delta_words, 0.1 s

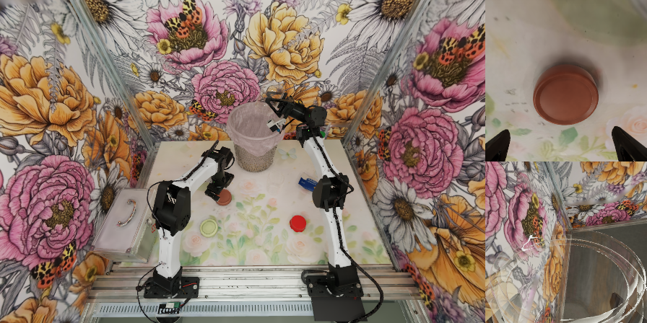R 98 463 675, -90 -37 22, -11 -31 -94, 84. L -108 834 481, 3 100 1, 51 -2 86, 95. Camera 909, -1 78 62, 100 1 0

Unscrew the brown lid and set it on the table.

R right 4 up 9 near 1 cw 1 close 16 L left 5 near 6 tipnear 1 tipleft 2 open 1
